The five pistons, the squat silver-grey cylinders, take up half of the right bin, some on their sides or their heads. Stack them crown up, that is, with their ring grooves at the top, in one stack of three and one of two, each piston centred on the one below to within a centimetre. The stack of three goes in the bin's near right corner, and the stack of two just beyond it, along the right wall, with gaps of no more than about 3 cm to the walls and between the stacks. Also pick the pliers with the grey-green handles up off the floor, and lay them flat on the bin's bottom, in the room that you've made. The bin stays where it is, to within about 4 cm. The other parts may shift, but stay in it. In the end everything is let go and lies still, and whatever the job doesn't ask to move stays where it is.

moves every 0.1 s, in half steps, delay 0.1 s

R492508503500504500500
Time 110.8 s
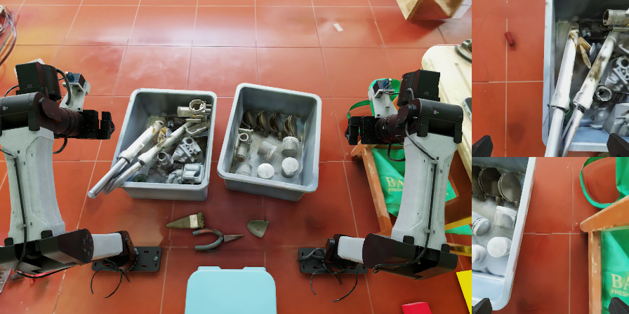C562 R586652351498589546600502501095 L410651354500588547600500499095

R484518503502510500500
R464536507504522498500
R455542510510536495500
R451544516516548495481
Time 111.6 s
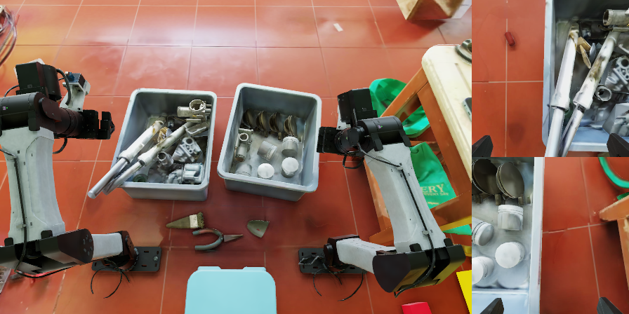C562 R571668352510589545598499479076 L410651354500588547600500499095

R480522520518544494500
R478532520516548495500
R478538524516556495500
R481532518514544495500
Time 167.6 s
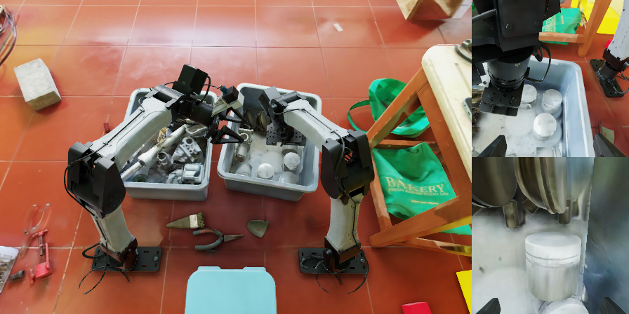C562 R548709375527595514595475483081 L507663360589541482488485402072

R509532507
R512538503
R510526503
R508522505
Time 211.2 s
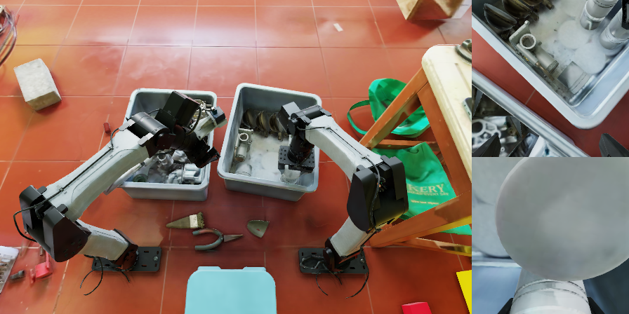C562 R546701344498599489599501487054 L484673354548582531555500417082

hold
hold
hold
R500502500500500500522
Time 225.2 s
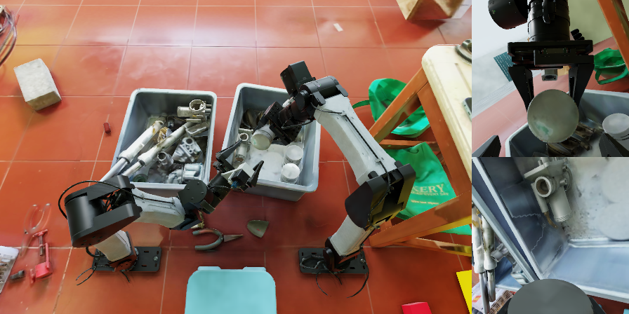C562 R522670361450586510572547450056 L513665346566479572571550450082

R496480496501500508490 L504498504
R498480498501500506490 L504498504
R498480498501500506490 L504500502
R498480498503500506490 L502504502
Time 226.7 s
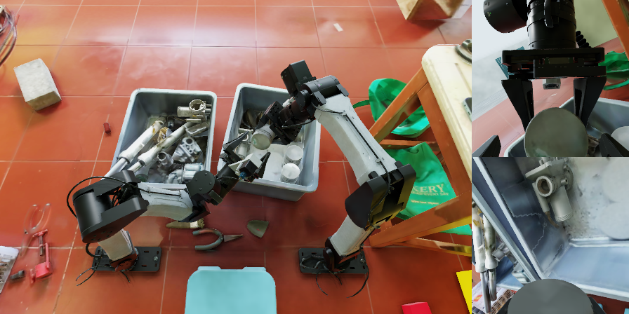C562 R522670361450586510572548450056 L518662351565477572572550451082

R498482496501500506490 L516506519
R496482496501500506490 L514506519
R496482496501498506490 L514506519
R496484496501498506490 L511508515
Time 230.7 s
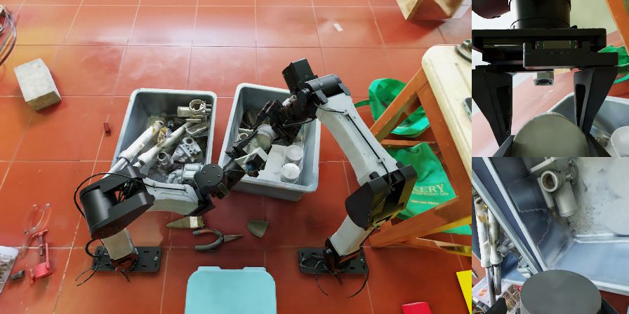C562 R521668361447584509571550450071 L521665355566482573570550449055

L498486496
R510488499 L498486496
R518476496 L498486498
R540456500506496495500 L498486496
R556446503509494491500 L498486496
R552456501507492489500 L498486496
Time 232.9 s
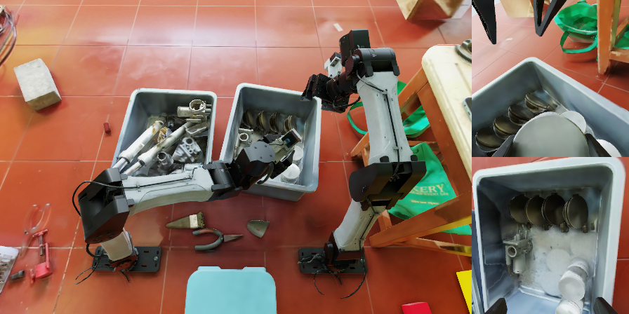C562 R557659382469589533592537485071 L539668353564538567562525426055

R505524512497498494500 L527564467444500529490
R505524512497498494500 L513546469460500522490
R505524512495498494500 L509538469464500519490
R505526510495498494500 L508534473467500517490
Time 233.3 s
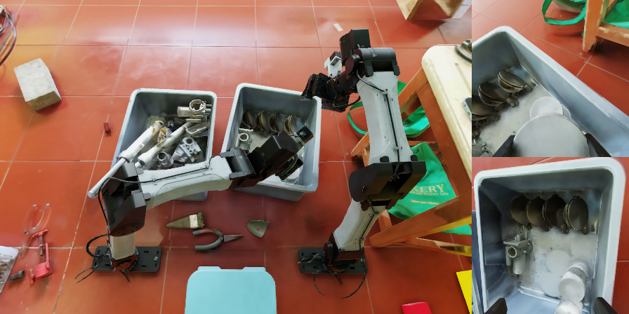C562 R557659383469589533592537485071 L543676350558560556561514422055

R505526510495498494500 L516526476469500515490
R505526510495500494500 L508520481479500510490
R505526510495500494500 L502520482481500510490
R505526510495500494500 L499518484483500510490
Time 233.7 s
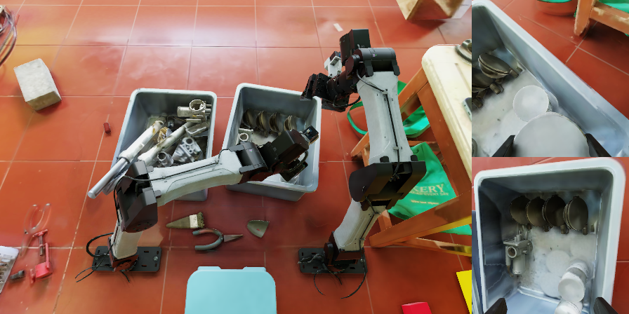C562 R557659383469589533592537486071 L546679348555569548560508420055

R505526510495500494500 L505516488483502508490
R505526510495500494500 L505516490483500508490
R505526510496500496500 L501518492483500508490
R505524508494500497500 L498512496487500507490
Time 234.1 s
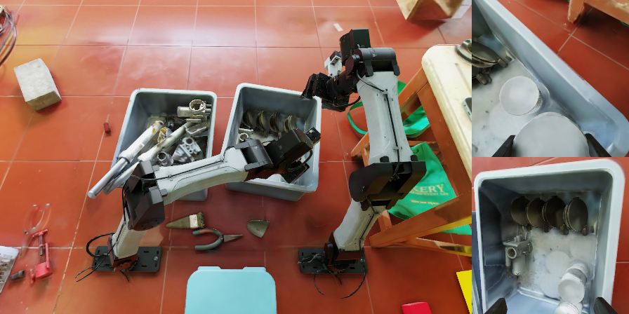C562 R557659383470589534592537486071 L547681346553575541559502419055

R503522506494498497500 L494508499492500505490
R500518504 L496500500
R500512502 L498498500
R500508500 L500494500
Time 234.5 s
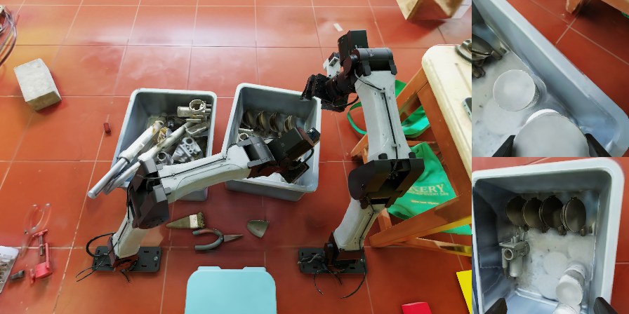C562 R558661384470590532592536485071 L547683346551578537559499419055

R502508500 L500494502
R502508502 L500494502
R502508500 L500494502
R500508500 L500494504
R500508500 L500494504
R500508500 L500494504
R502508500 L500494502
R502508500 L500494502
R502508502 L500494504
R500508500 L500494504
R500508500 L500494502
R500506500 L500494502
R500506500 L500494502
R500506500 L500494504
R502506500 L500494504
R502506500 L500494504
R500506500 L500494502
R500506500 L500494502
R500506500 L500496502
R502506500 L500496502
R500506500
R500506500 L501500506
R500506500 L503502508
R502506500 L503508508
R502506500 L503514508
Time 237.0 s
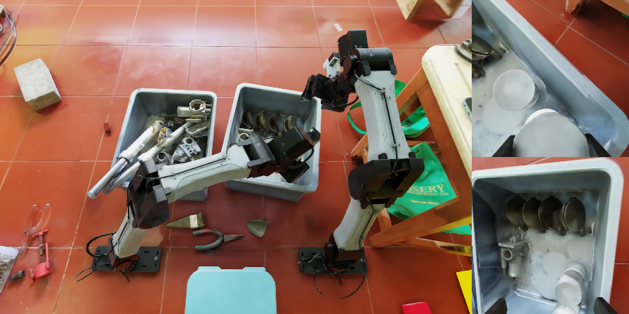C562 R558662384471590532592535485071 L547683346551578537559499419055

R500506500 L503510506
L503508506
L503508506
L503508506
L503508506
L500508504
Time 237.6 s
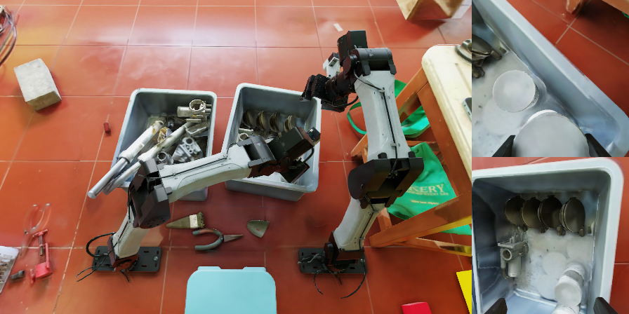C562 R558662384471590532592535485071 L547683346551578537559499420055

L498508502
L498508502
L498508502
L498506502
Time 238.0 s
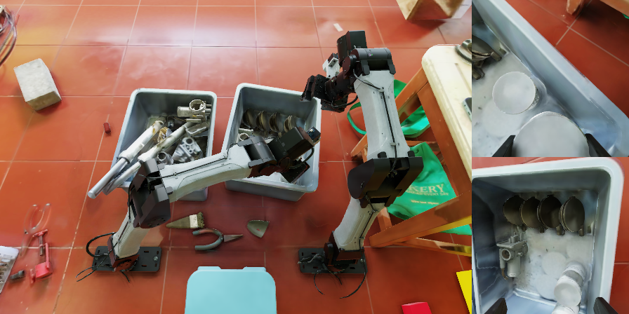C562 R558663384471591531593535485071 L547684346551578537559499420055

L498506502
L498506500
L498506500
L498506500
L498504500
L498504500
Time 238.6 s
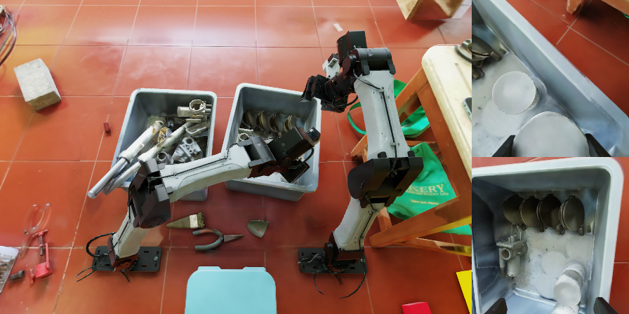C562 R558662384471591531593535485071 L547684346551578537559499420055

L498504500
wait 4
L496504500
L494506501
L496508502
L498506502
hold
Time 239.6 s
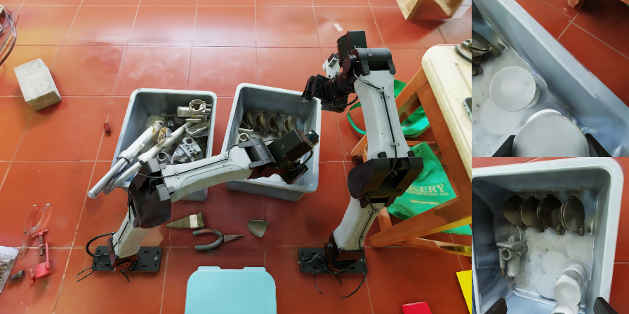C562 R558662384471590531593535485071 L547687346550578537559500420055

hold
L498496500
L496498500
L496498500
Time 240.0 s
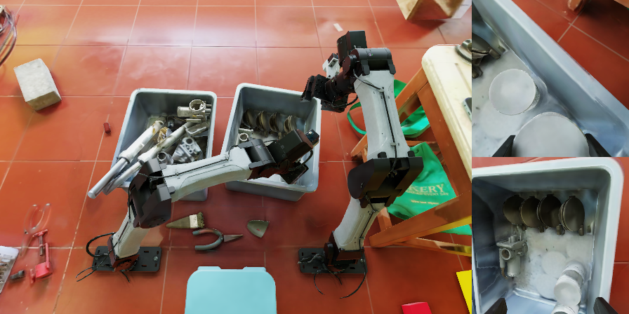C562 R558662384471590531593535485071 L547687347551578537559500420055

L496498498
L494498499
L494498499
L494498499
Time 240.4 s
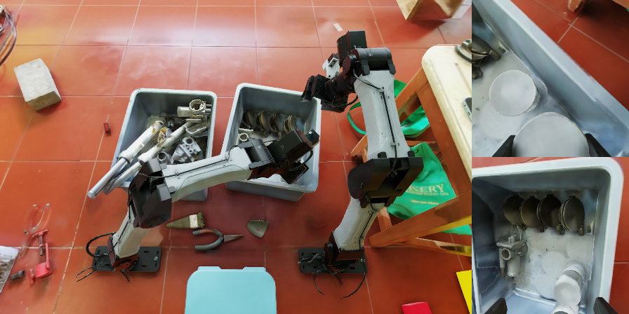C562 R558662384471590531593535485071 L548687347551577538559500420055

L494498499
L494498499
L494498497
L494498499
L494498499
L494498497
L494498497
L494498497
L494498497
L494498497
L494498499
L494498499
L494498499
L494498499
L494498499
L494498499
L494498497
L494496497
L494496497
L494496497
L494496497
L494496497
L494496497
L494496497
L496496498
L498496498
L500496500
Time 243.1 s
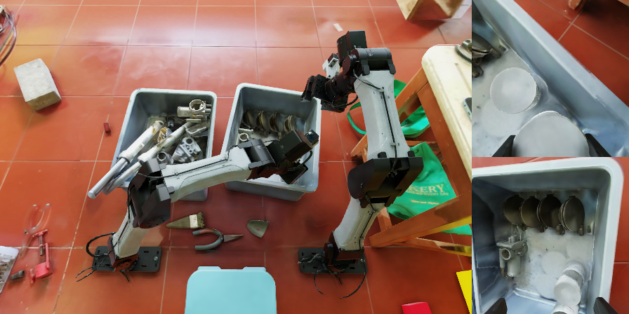C562 R558662384471590531593535485071 L547687346550578537559500420055

hold
L500496500
L500496500
hold
L502496500
L502496500
L502496500
L502496500
L502496502
L502496500
L502496500
L502496500
L502496500
L502496500
L502496500
L502496500
L502496502500500500528
L502496500500500500528
L502496500500500500525
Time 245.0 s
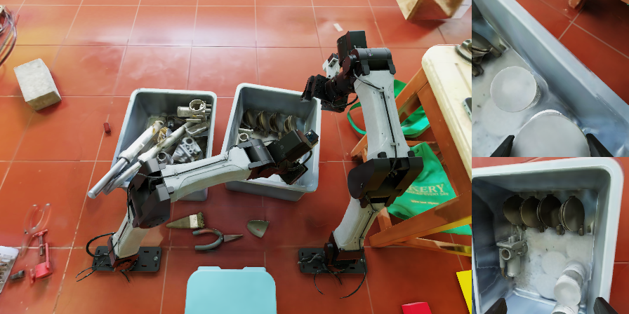C562 R558662384471590531593535485071 L546687346550579537559500420081

L504494502
L506492503
L506492503
L508492503
L508482503
L508472503
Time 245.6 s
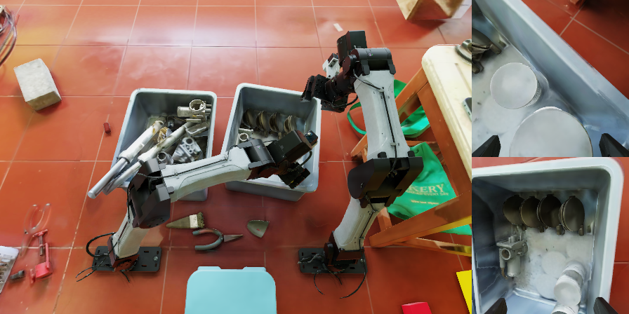C562 R558662384471590531593535485071 L546688346549579537559501420082

L508446503
L508424503
L486434483502504500500
L460462461501508506500
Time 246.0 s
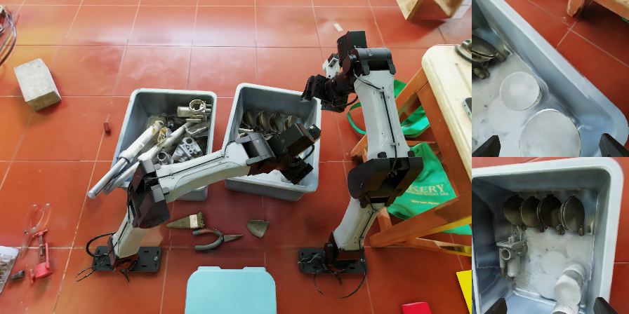C562 R558662384471590531593535485071 L547676346552576538559500419082

L454496458497510510500
L451512450497516512474
L455522446499522512474
L450534434497528514486
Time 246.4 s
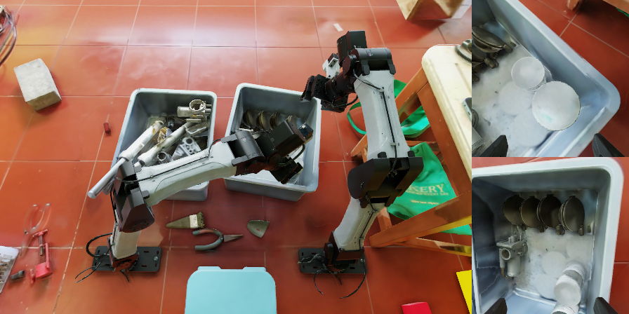C562 R558662384471590531593535485071 L535676341547580536556503418057

L475522448499524508500
L481516447498526504500
L475522444498528504500
L460534433497532508500
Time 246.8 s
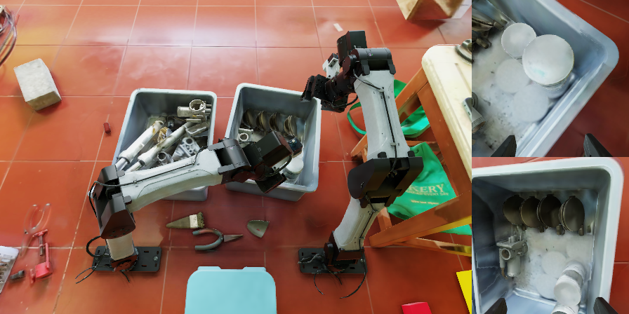C562 R558662384471590531593535485071 L527680334545584530547506412057

L479520448498526504500
L483516449498528502500
L479522446496528504500
L462536435495532508500
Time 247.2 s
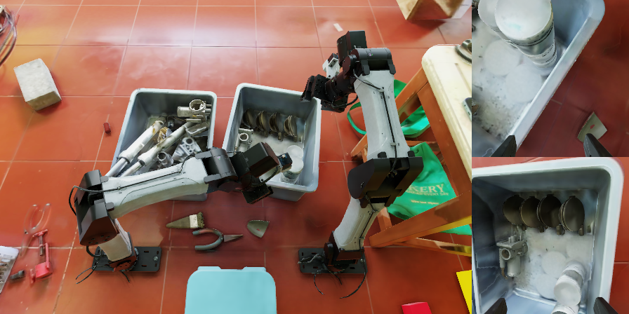C562 R558662384471590531593535485071 L520683327544586525538507408057

L477526450496526504500
L475526448496528504500
L473530444496528504500
L460540433495532507500
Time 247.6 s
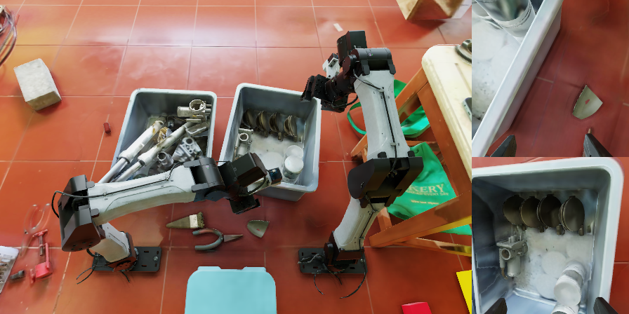C562 R558662384471590531593535485071 L512687321542589519528507404057

L477528448494526505500
L480528452494526503500
L475536448494528505500
L460550435493532507500
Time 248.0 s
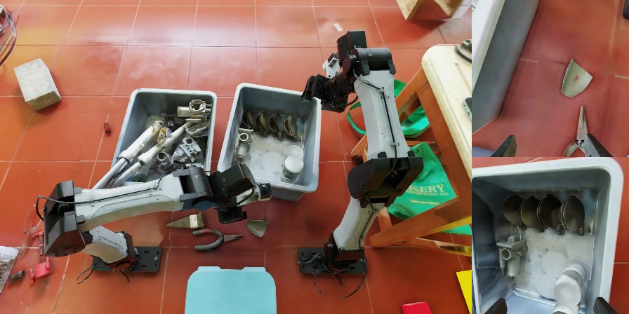C562 R558662384471590531593535485071 L504692313540591512515507401057

L475534448494526505500
L484534455494526503500
L488536459494524501500
L480546456492526503500
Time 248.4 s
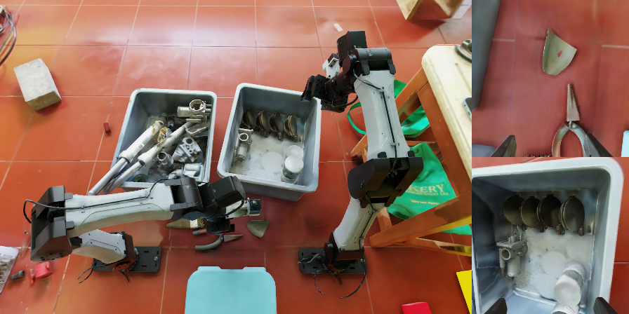C562 R558662384471590531593535485071 L498697307537593507505506400057

L484540457492524503500
L495526464494520501500
L505524471494516499500
L508524477494514499500
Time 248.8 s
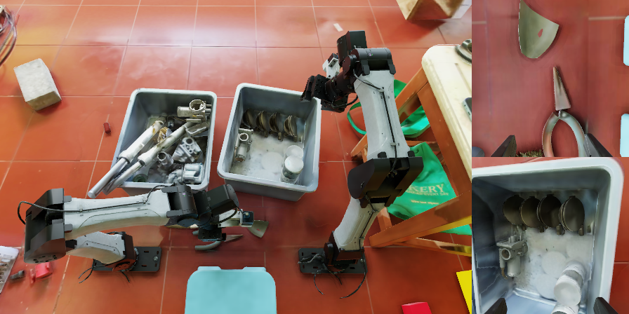C562 R558662384471590531593535485071 L493703303534594503497504400057

L508526481494512499500
L511526483494512499500
L511526483494512499500
L509526483494512501500
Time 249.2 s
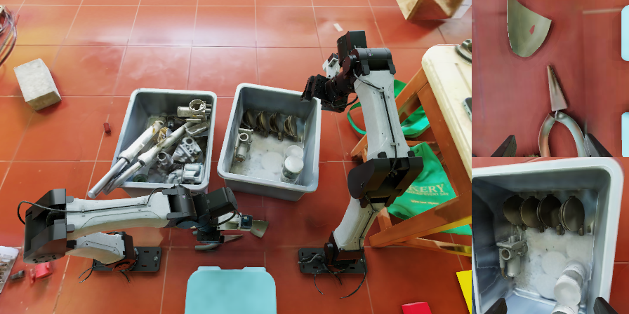C562 R558662384471590531593535485071 L493706302535594501493504400057

L509528483494510501500
L509526485494508501500
L509522485492508501500
L509518487492508503500
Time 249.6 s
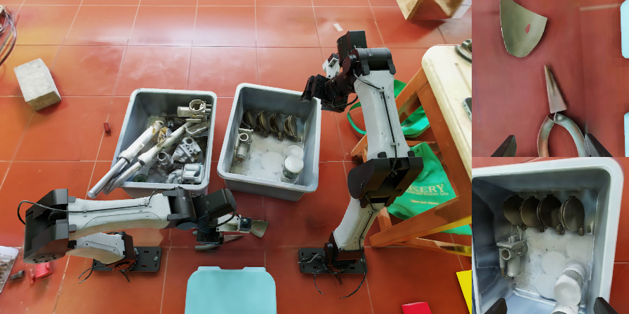C562 R558662384471590531593535485071 L493707301535594500491504401057

L509516487494506503500
L509516485494506503500
L509516485494506503500
L507516489494504503500
L507516489494504503500
L507516489494504503500
L507516487494504503500
L507516487494504503500
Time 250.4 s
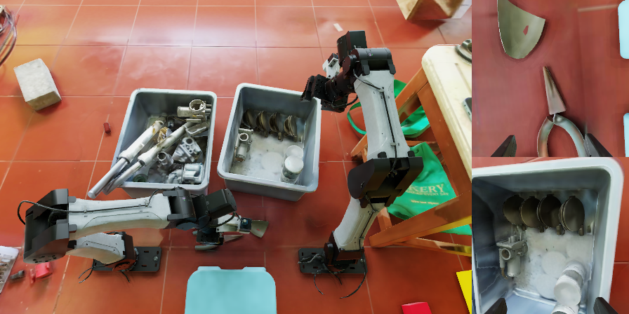C562 R558662384471590531593535485071 L493708301536593500490504401057

L505514490494504503500
L505514490494504503500
L505514490494504503500
L505514490494504503500
L503512490494504503500
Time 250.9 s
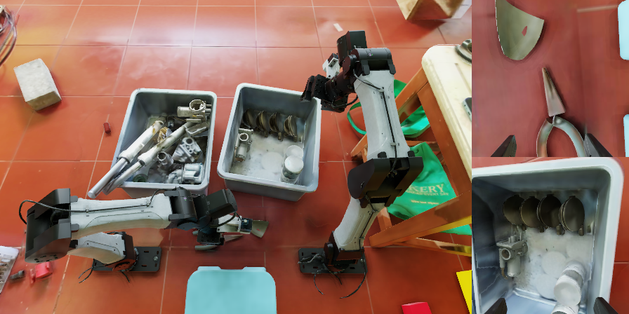C562 R558662384471590531593535485071 L493708301536593499489503401057

L503512490494504503500
L503512490494504503500
L503512490496502502500
L503512490496502502500
L503512492
L503512492496502504500
L503512492496502502500
L503512492
L503510492
L503512492496502504500
L507518489496504504500
L509524487496506504500
L509538489496506502500
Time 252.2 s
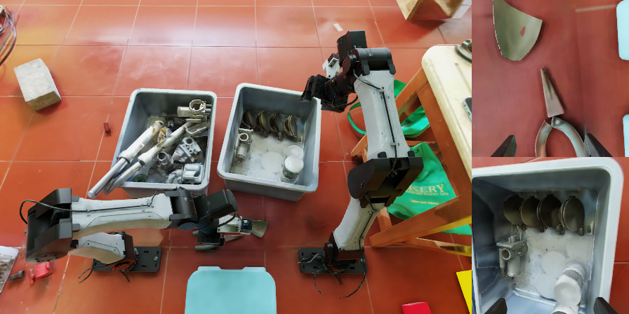C562 R558662384471590531593535485071 L494709301535594499489503401057

L509550491496504502500
L507556491
L509550491
L511540493
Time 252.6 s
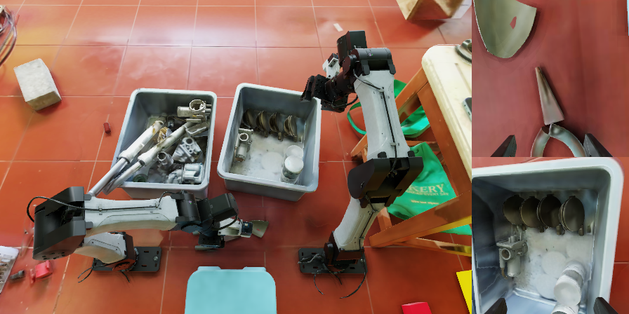C562 R558662384471590531593535485071 L493715300533594498488502401057

L513526493
L511524493
L509524493
L505528492
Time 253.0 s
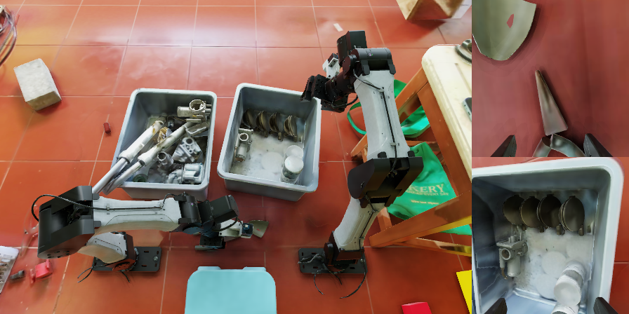C562 R558662384471590531593535485071 L494718301535594498488503401057

L503530490
L505530492
L505526492
L505520492
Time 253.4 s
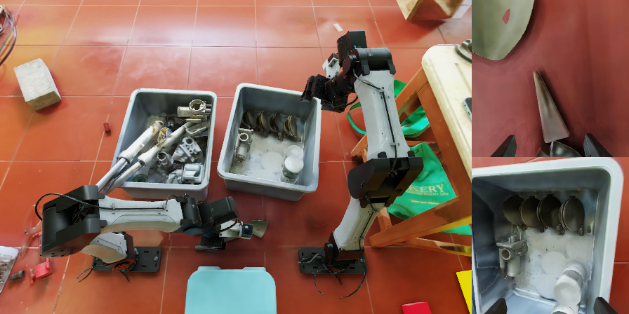C562 R558662384471590531593535485071 L494721301535594498488503401057

L503514490
L503514490
L501514490
L501514490
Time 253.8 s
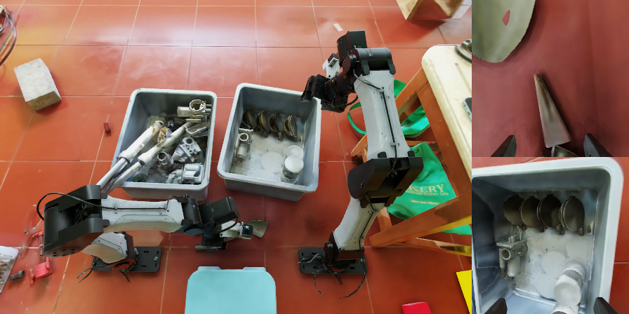C562 R558662384471590531593535485071 L495721301535594498488503401057

L501514490496504502500
L499514490496504502500
L499514490496504502500
L499514490496504502500
L501512490496504502500
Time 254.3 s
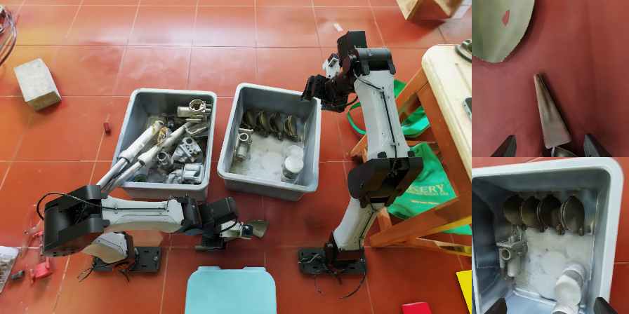C562 R558662384471590531593535485071 L495722301535594498488503401057

L501512490496502502500
L501512490496502502500
L501512490496502502500
L501512490496502502500
L501512490496502502500
L499512490496502502500
L499508492
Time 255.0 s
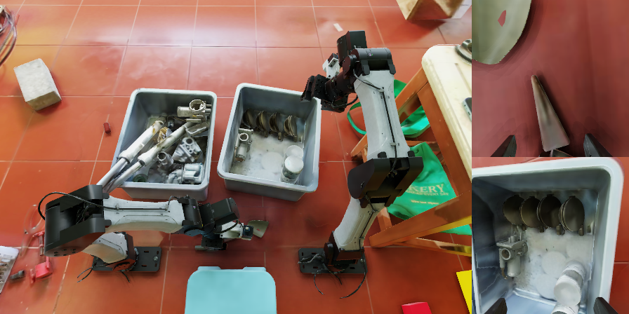C562 R558662384471590531593535485071 L495723300535594498487503401057

L500504496
hold
hold
L500500498498500502460
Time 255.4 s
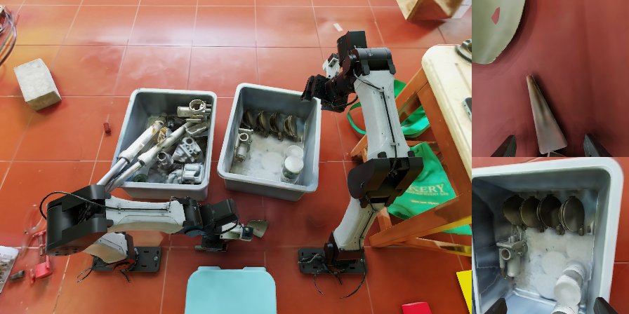C562 R558662384471590531593535485071 L495723300535594497487502401057

L500502498498500502460
L500500498498500502463
L500500498498500500477
L500500498498500500478
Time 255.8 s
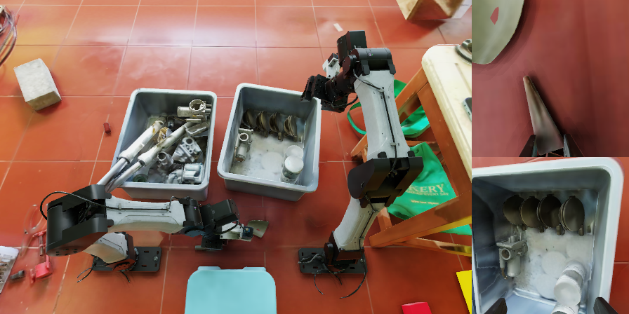C562 R558662384471590531593535485071 L495723300535594497486502401024

L500500498498500500478
L500486498
L500472498
L500438500498494500490
L500402502498488500490
L509360511500472496490
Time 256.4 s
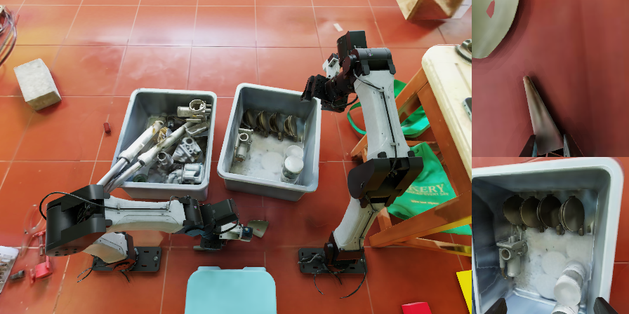C562 R558662384471590531593535485071 L494719299532595496488500401024

L512340519502460496490
L507344537500450500490
L500358550499444506490
L503378574499440508490
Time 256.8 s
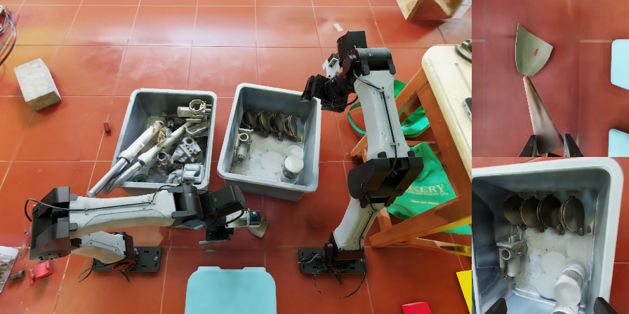C562 R558662384471590531593535485071 L500698302538592501503500400023

L506396594499438510490
L509432602499442512490
L508456596499450510490
L508466588499456508490
